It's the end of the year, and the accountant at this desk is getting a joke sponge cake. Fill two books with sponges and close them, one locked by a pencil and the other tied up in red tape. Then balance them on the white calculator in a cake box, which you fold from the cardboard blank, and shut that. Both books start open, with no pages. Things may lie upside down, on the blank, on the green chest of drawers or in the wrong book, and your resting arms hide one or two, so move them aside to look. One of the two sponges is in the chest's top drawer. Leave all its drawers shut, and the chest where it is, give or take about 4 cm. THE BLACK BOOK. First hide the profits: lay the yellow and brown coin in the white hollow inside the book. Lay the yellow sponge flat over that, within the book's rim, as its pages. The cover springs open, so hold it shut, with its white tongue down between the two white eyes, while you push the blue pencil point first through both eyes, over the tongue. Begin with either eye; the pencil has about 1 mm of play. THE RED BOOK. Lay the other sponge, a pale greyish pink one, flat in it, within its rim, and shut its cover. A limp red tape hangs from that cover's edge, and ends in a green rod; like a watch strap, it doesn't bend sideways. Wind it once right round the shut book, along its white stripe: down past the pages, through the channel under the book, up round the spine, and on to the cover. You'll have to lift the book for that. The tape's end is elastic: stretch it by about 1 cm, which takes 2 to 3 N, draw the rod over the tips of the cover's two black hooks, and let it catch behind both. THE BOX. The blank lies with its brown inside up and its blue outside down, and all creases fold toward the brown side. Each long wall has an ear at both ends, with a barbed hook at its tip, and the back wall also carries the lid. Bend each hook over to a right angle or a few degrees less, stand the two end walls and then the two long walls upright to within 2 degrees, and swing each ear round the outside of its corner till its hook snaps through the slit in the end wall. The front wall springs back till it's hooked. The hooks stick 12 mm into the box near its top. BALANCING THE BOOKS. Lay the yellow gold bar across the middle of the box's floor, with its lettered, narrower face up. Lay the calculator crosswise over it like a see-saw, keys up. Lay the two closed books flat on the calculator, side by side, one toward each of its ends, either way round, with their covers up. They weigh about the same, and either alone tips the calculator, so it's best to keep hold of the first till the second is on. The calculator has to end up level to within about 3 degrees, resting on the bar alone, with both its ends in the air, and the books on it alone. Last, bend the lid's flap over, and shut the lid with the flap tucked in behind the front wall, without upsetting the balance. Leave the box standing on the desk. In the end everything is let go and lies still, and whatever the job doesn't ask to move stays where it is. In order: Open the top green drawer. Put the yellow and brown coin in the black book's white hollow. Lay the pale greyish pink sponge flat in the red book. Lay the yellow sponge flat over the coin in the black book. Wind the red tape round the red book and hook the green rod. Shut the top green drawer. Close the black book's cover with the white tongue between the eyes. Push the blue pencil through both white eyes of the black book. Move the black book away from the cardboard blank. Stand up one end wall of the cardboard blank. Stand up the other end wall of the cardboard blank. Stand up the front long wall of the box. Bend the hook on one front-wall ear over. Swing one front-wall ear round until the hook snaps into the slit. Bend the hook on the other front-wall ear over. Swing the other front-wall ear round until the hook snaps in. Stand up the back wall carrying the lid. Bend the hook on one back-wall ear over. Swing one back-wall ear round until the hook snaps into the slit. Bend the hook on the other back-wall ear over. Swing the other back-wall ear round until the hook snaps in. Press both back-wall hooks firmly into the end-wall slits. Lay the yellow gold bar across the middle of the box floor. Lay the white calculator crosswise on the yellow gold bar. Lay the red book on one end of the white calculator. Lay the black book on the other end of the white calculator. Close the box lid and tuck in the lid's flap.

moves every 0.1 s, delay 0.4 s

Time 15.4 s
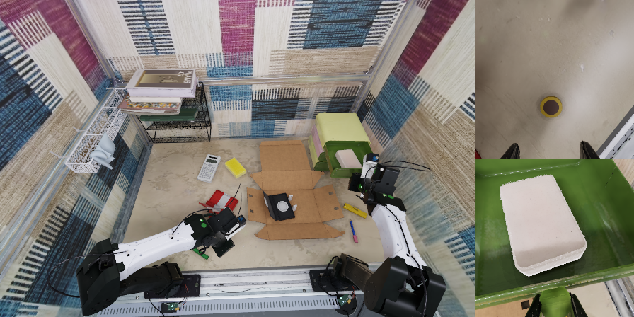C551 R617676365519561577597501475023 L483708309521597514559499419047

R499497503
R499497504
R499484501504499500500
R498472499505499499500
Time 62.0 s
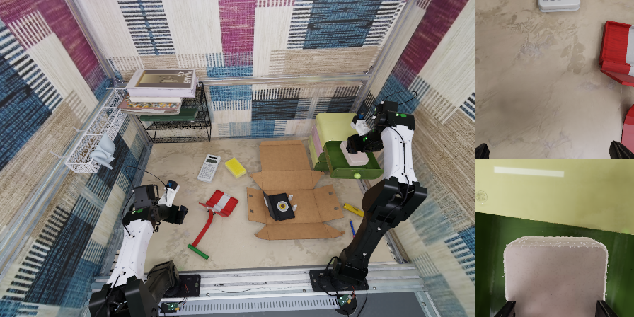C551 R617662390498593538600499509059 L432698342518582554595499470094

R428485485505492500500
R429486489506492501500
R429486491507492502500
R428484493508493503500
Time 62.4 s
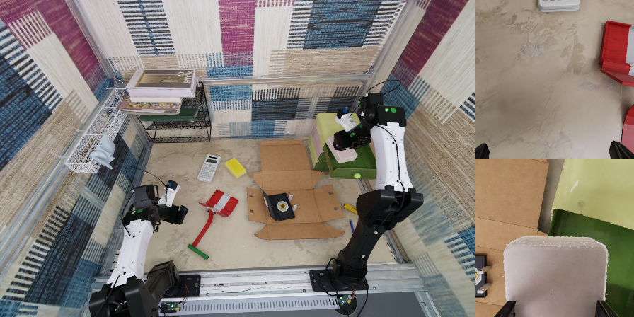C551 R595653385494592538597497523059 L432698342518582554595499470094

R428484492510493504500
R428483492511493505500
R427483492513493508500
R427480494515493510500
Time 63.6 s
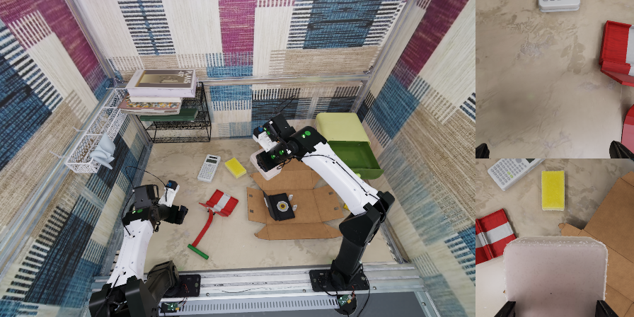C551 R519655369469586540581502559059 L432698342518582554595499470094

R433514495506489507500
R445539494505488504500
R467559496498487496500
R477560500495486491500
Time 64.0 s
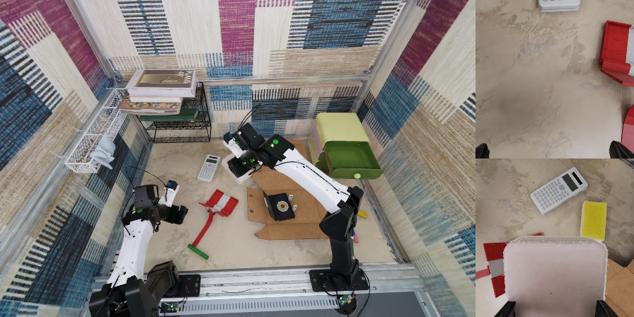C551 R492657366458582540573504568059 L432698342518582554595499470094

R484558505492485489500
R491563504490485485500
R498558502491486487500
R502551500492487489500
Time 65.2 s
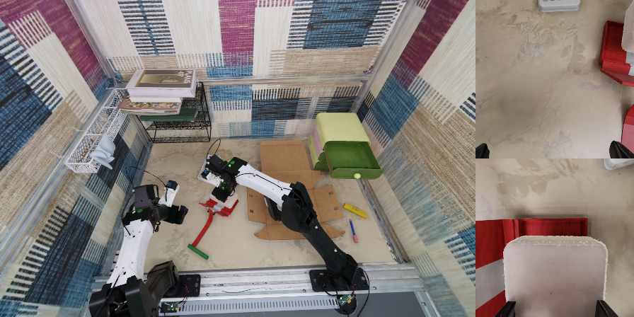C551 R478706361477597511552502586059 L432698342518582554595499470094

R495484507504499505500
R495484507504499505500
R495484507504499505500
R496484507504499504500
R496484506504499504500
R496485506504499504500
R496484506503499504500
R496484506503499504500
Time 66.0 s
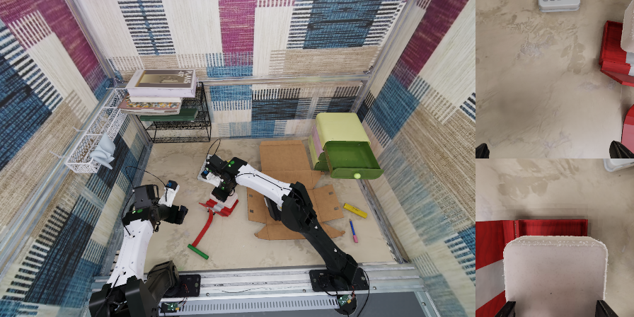C551 R478706362476596511551502586059 L432698342518582554595499470094

R496484506503499504500
R496484506504499504500
R496484506504499504500
R493487504504497506500
R490489501505496507500
R490495501505496507500
R489493503506496508500
R486485506507497509500
R485483507507497509500
R485482507507497509500
R487484505506497508500
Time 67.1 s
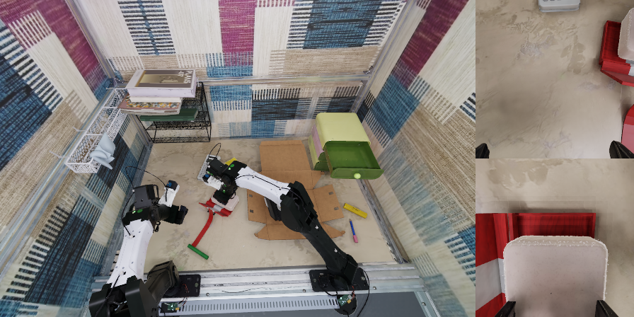C551 R479712360478597510551502586059 L432698342518582554595499470094

R489485504506497507500
R488480504506497507500
R488478504505497507500
R489477504505497507500
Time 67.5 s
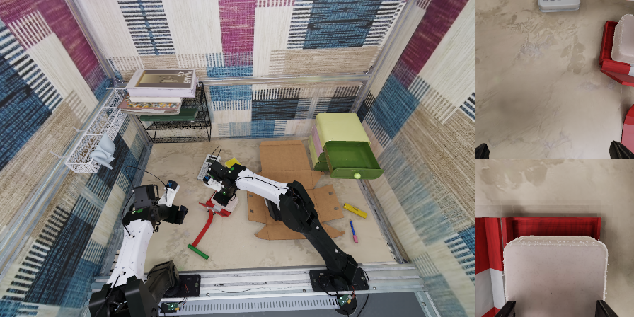C551 R478715361477597511550502586059 L432698342518582554595499470094

R490480504504497506500
R491484504504498505500
R492486504503498504500
R493488504503498504500
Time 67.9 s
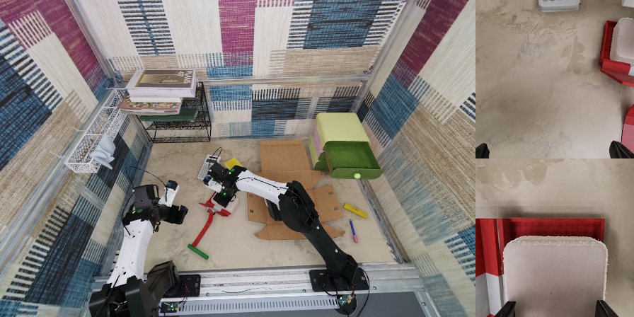C551 R478716361476596512550502586059 L432698342518582554595499470094

R493487504503498504500
R493487504503498504500
R493487504503498504500
R493487504503498504500
R493487504503498504500
R493488504503498504500
R493488503503499503500
R494489503502499503500
R495489502502499503500
R495489502502500503500
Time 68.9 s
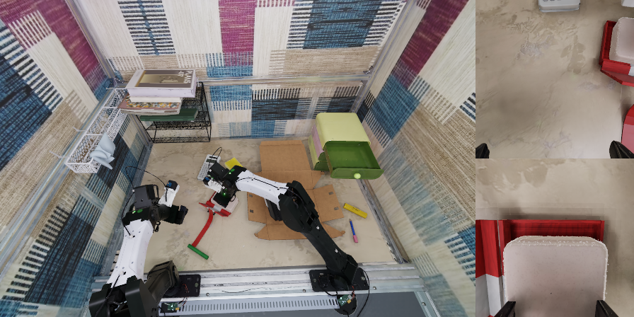C551 R478716361475596512550502587059 L432698342518582554595499470094

R495489502502500503500
R495489502502500503500
R496490502
R496489502
R496490501
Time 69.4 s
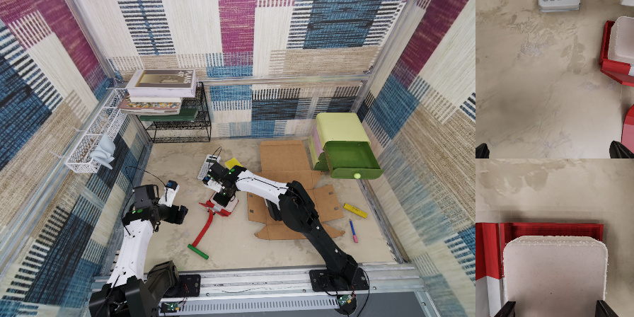C551 R477716361475596513549502587059 L432698342518582554595499470094

R496490501
R497490501
R497490501
R497490501
R497490501
R497490501
R497490501
R497490501
R497491501
R498493500
R498496500
R498497500
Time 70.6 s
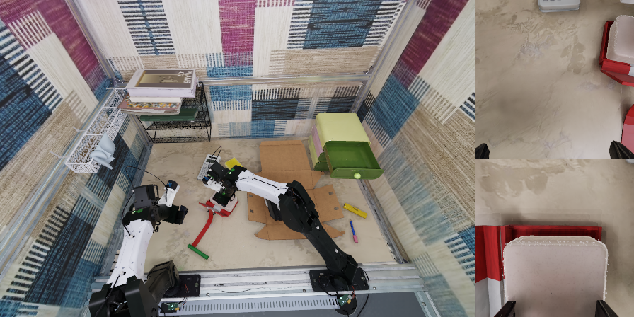C551 R477716362474596513549501587059 L432698342518582554595499470094

R498497500
R498497500
R498497500
R498497500
R498497500
R498497500
R498497500
R499498500
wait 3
R500505500
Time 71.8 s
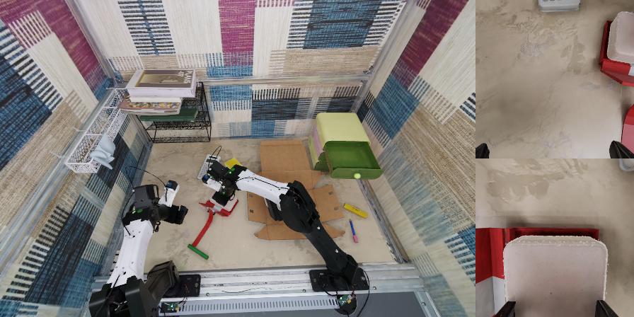C551 R476714362473595514549501587059 L432698342518582554595499470094

R500510500
R501511500
R503515498498500498500
R503516497498500498500
R504518497498500498500
R504518497498500497500
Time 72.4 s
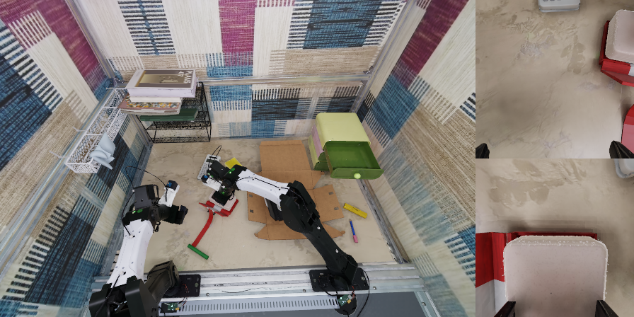C551 R475714362471595515549501587059 L432698342518582554595499470094

R505517497498500497500
R504510497498500498500
R504507498
R504507497
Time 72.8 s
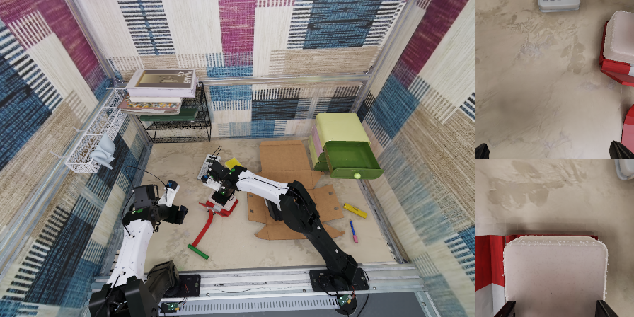C551 R475715363471594515549501587059 L432698342518582554595499470094

R504507497
R504507497
R504507498
R504507498
R504507497
R504507497
R504507497
R504507497
R504507498
R504507497
R504507497
R504507497
R505511496497500497500
R507515495496500496500
R508517494496500495500
R508517494496500495500
R507517494496500495500
R507517495496500496500
R505511497498500497500
R502506499499500499500
R502506499
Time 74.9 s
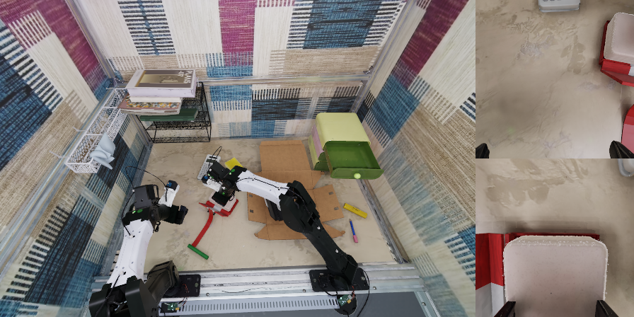C551 R475715362471595515549501587059 L432698342518582554595499470094

R502506499
R502506499
R502506499
R502506499
R502506499
R502506499
R502506499
R502506499
R502506499
R502506499
R502506499
R502505499
R502505499499500499523
R502505499499500499523
R502505499499500499514
R502505499
R502504499
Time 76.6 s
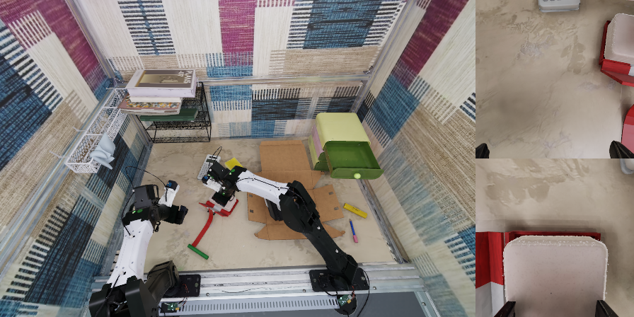C551 R476715362471595515549501587063 L432698342518582554595499470094

R502504499
R502504500
R501504500
R501504500
R501504500
R501504500
R501504500
R502504500
R501504500
R501504500
R501503500
R501504500
R501504500
R501504500
R502484500
R502465501
R502462501499500498500
R503470501498500497500
R509485497496499494500
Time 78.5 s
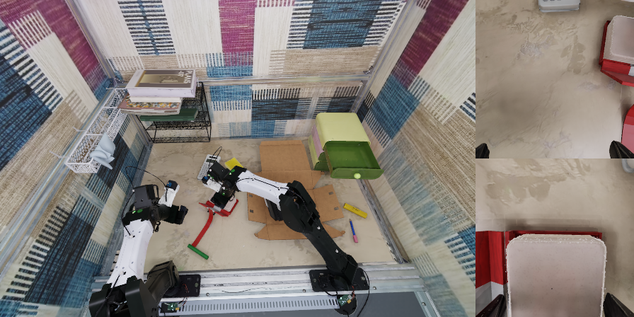C551 R476715362472595514549501587081 L432698342518582554595499470094

R512495494494499492500
R512503494494499492500
R511505495496500494500
R509502496498500496500
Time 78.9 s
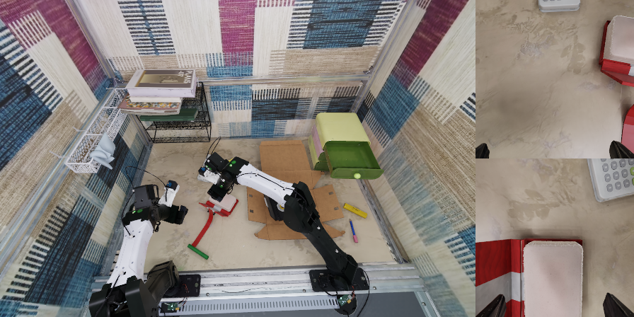C551 R473700364468593517549501587081 L432698342518582554595499470094

R506497499499500499500
R505495500
R505495500
R504495500
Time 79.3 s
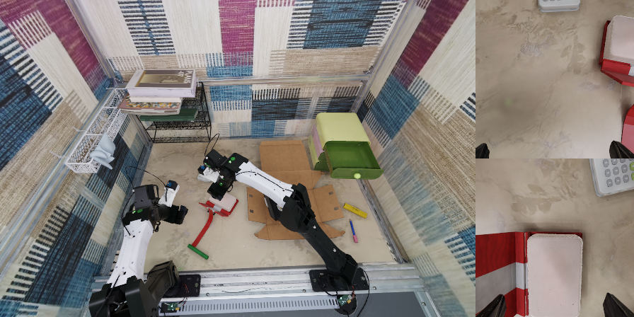C551 R475699363472595514549502587081 L432698342518582554595499470094

R504495500
R504494500
R504494500
R504494501
R504494501
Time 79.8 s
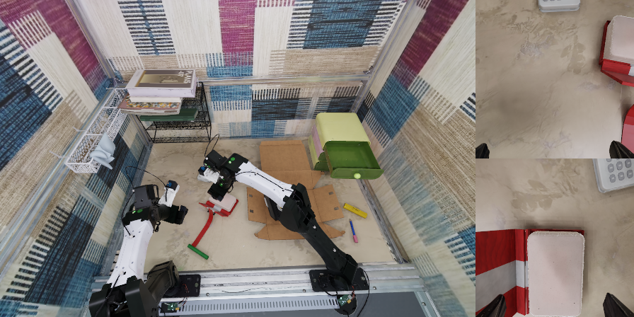C551 R475699362472595513549502587081 L432698342518582554595499470094

R504493501
R504494500
R503494500
R503494500
R503492501
R503492502
R505487506504502504500
R507482509508503508500
R517494522505508503509
R521500539504514500509
R527502557504519500505
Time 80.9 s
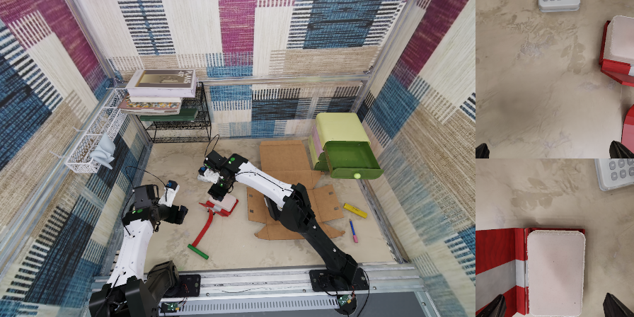C551 R475700362473595513549502587081 L432698342518582554595499470094

R537513561502523498500
R543523560501524497500
R540522561503524500500
R532515555505521502500
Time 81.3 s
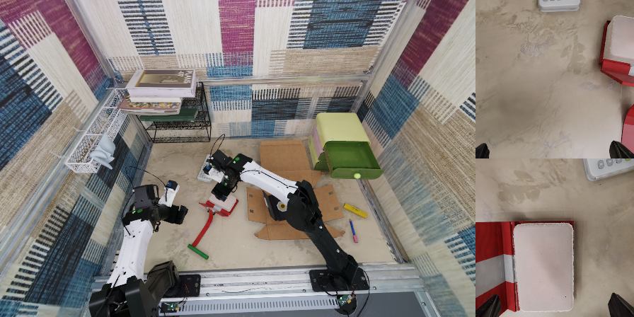C551 R480700367472595516554502584089 L432698342518582554595499470094

R526508550506519503500
R518505537505514503500
R510505527504511502500
R504504516503507501500
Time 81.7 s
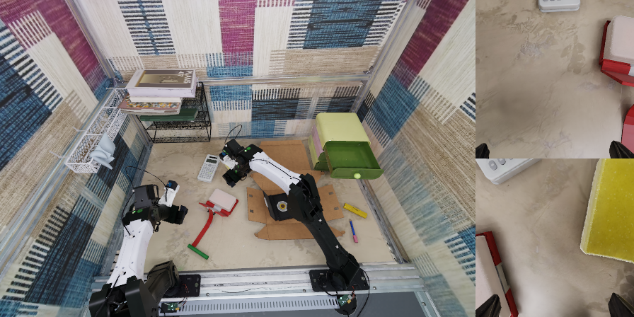C551 R493705386477595522572501569089 L432698342518582554595499470094

R501504511503505500500
R500499505502502500500
R500494500501500500500
R500495500
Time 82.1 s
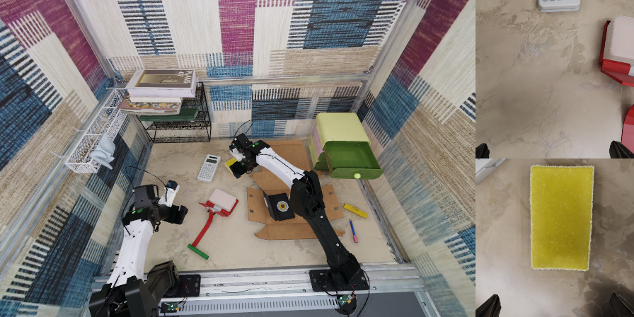C551 R500706396478593528581501559089 L432698342518582554595499470094

R500495500
R501495500
R501495500
R501495500
R501495500
R501495500
R501495500
R500495500
R500495501
R499495501
R499495501
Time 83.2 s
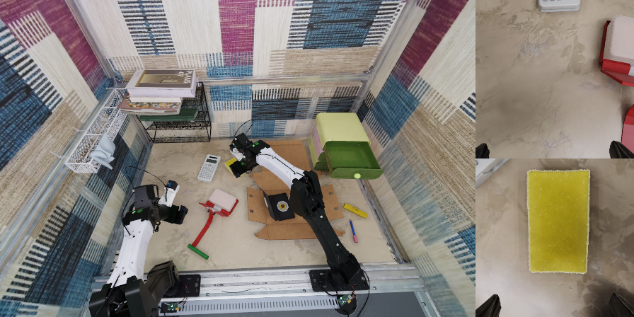C551 R500706397478593529581501558089 L432698342518582554595499470094

R499494502
R498510504500500500500
R497524506500499500500
R497536508499498500500
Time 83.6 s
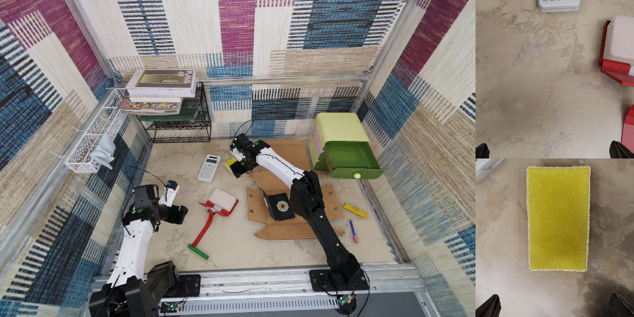C551 R500707396478593529581501558089 L432698342518582554595499470094

R498538507
R498543509498498499500
R498541510
R497536511
R495529512500499501500
R493520514502499502500
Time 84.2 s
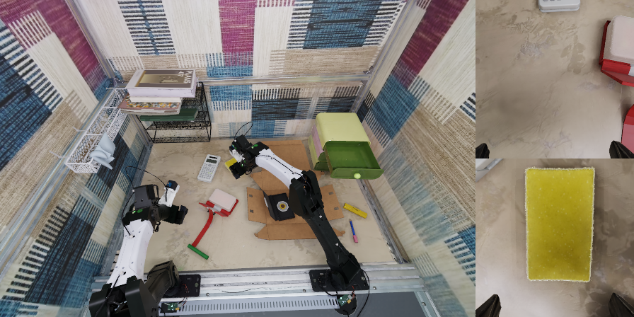C551 R499711397478593529581501559089 L432698342518582554595499470094

R492514515503499503500
R494513514502499503500
R497513510
R499513507
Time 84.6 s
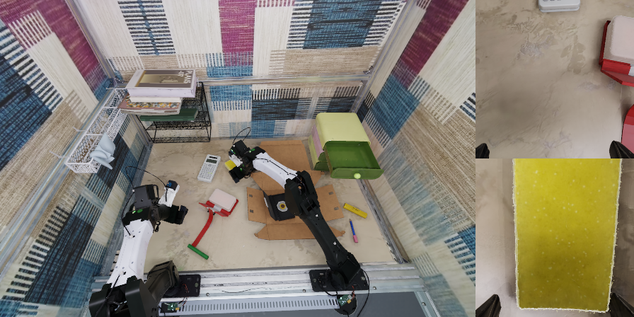C551 R498720398479594527580501560089 L432698342518582554595499470094

R501507504500500500500
R502502502501501499500
R502502502
R503502503
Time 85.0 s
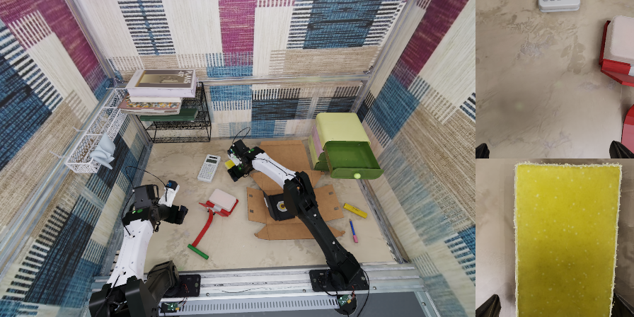C551 R496720400477593529580501560089 L432698342518582554595499470094

R504502503
R504502503
R504502503
R504503503
R504502503
R503502503
R503501504
R503501504
R503501504
R502501503
R502501503
R503501503
R504502505
R504502506
R503502505
R502502504
R501502503
R501501502
R501501502
R502501503
R503501503
R503501504
R503501503
R503501503
R502501503
R503501504
R503501504
R503501504
R502501503
R502501503
R501501503
R502501503
R501501503
R501501503
R501501502
R501501503
R501501503
R502501503
R501501504
R501501504501501501500
R501501504
R501502504
R501501502
R501501500
hold
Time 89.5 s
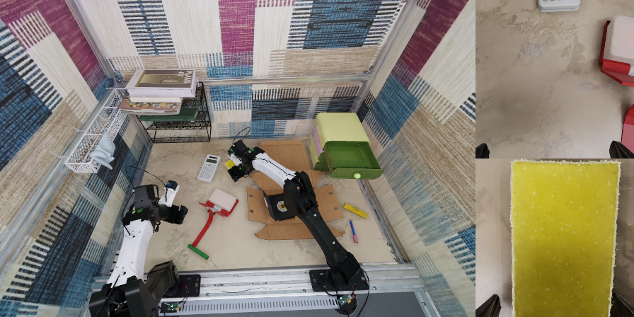C551 R497720401477593529580501560089 L432698342518582554595499470094

R500497502
R500496502
R500496502
R501496502
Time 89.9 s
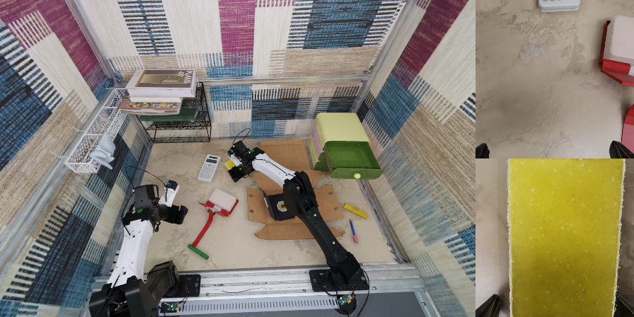C551 R497722400477593529580501560089 L432698342518582554595499470094

R501496503
R501496502
R500496502
R500496502
R501496502
R501496503
R501496502
R500496502
R500494503
R501492504
R501492504
R500492503
R500495502
R500498501
R500498501
R501498502
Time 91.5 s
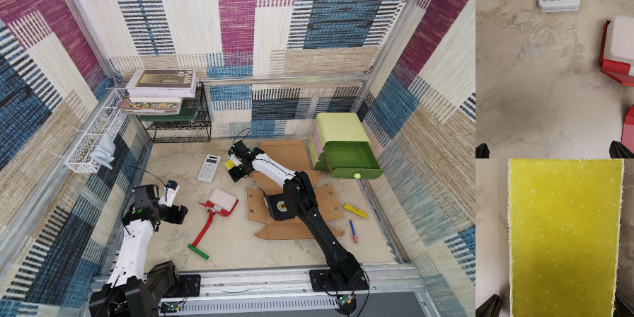C551 R497721401477593529580501560089 L432698342518582554595499470094

R501498502
R501497502
R500497502
R500496503
R500496503
R500496503
R500496503
R500496503
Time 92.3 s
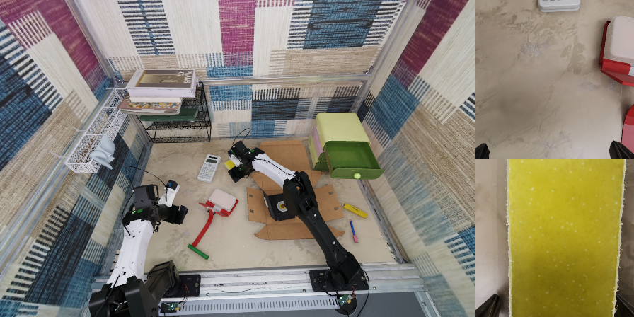C551 R497722400478593529580501560089 L432698342518582554595499470094

R500496503
R500496503
R500496502
R502493503500500501500
R504490503
R504490503
R502491502
R500495500
R499498499
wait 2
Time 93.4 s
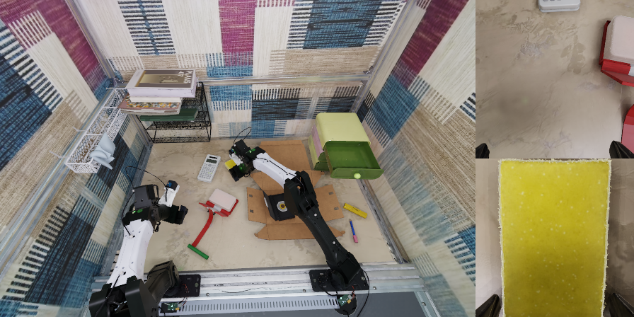C551 R498721402478593529581501559089 L432698342518582554595499470094

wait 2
R499499499500499500495
R499499499500499500495
R499499499500499500493
R499499499500499500493
R499499499500499500493
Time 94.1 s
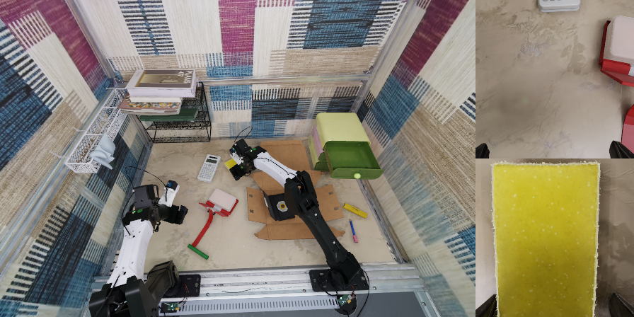C551 R499720402478593530581501558089 L432698342518582554595499470094

R499499499500499500493
R499499499500499500493
R499499499500499500493
R499499499500500500493
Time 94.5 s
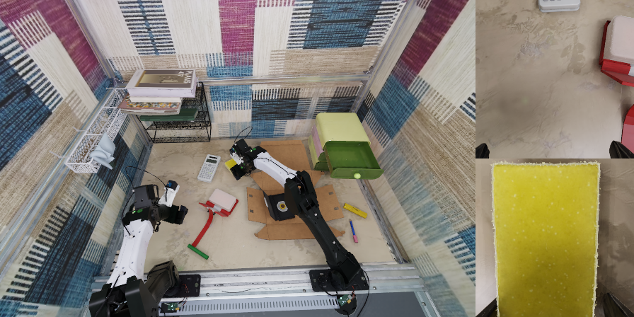C551 R499720402478593530581501558079 L432698342518582554595499470094

R499499499500500500493
R499499500500500500493
R500499499500500500493
R499499500500500500493
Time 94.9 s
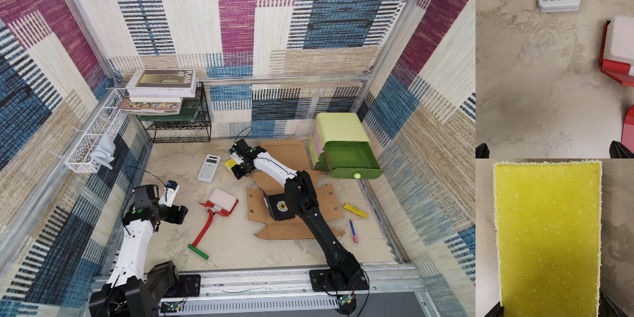C551 R499720402478593530581501559069 L432698342518582554595499470094

R499500500500500500493
R499499499500500500493
R499499500500500500493
R499499500500500500493
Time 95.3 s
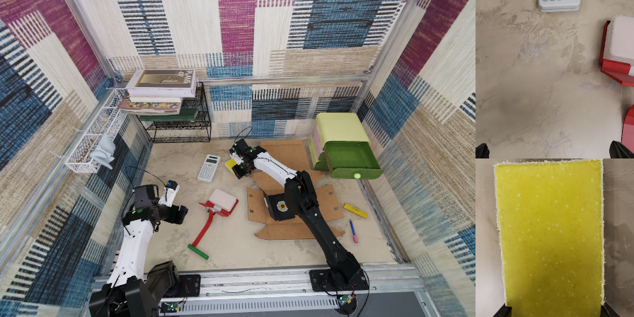C551 R499720402478593530581501559059 L432698342518582554595499470094

R499499500500500500495
R499499500500500500495
R499499500500500500506
hold
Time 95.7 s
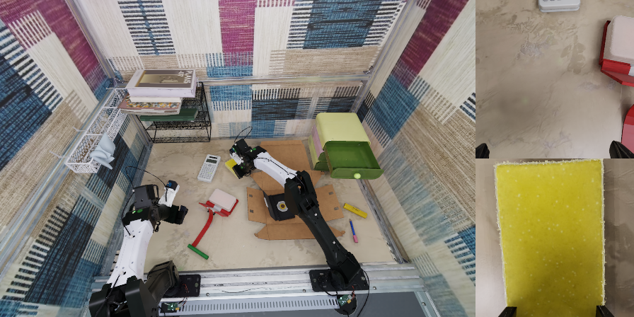C551 R499720402478593530581501559054 L432698342518582554595499470094

hold
R500502499
R500503499
R500503499
